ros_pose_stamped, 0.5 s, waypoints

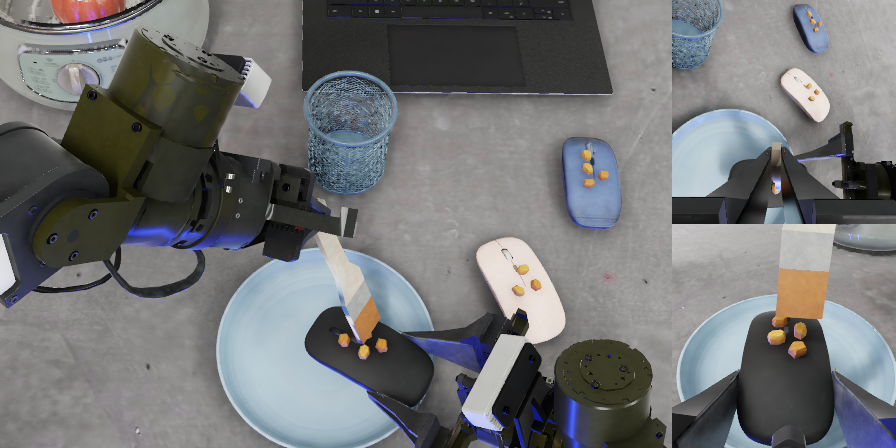R 252 -74 64, 49 80 -36, 85 -52 0, 56. L 311 -4 215, 35 -60 -72, -46 -78 43, 4. Camera 5 3 727, 51 -4 -86, -1 -100 3
right_pose: {position: {x: 0.2518, y: -0.0738, z: 0.0642}, orientation: {x: -0.721, y: -0.403, z: -0.491, w: 0.277}}
right_gripper: {position: 0.0561}
left_pose: {position: {x: 0.3107, y: -0.0037, z: 0.2149}, orientation: {x: 0.911, y: -0.175, z: 0.246, w: 0.282}}
left_gripper: {position: 0.0044}

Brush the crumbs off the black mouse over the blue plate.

right_pose: {position: {x: 0.2518, y: -0.0739, z: 0.0641}, orientation: {x: -0.721, y: -0.402, z: -0.491, w: 0.277}}
right_gripper: {position: 0.0443}
left_pose: {position: {x: 0.3021, y: -0.0313, z: 0.1961}, orientation: {x: 0.925, y: -0.163, z: 0.217, w: 0.265}}
left_gripper: {position: 0.0000}
